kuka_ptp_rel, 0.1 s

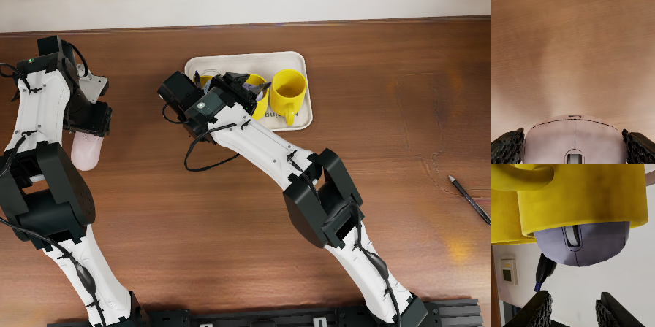R joints 43 141 124 -53 64 -105, 486 8 153, 72 -55 -42, 63 77 9, 28. L joints 13 126 104 -64 -4 27, 424 366 87, 5 7 -100, -23 -97 -8, 60. Camera 24 31 907, 35 -1 -94, -3 -100 -1

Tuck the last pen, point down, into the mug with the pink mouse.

R: PTP_REL {A1 -0.05, A2 -1.62, A3 -1.73, A4 -1.72, A5 -0.82, A6 3.77}
R: GRIP(29.6)
L: PTP_REL {A1 -1.18, A2 -2.08, A3 -1.69, A4 0.88, A5 -0.05, A6 -1.60}
L: GRIP(40.5)
